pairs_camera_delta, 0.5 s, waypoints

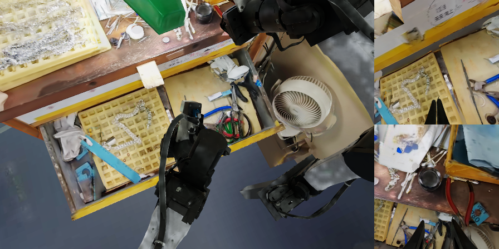R 95 -227 523, -32 -32 89, 82 -57 9, 33. L -33 0 615, -28 -61 74, 93 1 36, 0. Camera 756, 1 -30 -95

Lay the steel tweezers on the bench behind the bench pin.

R: position x=+0 y=+0 z=+0 grip=+1 | L: position x=+11 y=+33 z=+78 rotation rx=-25.2 ry=+15.5 rz=-24.7
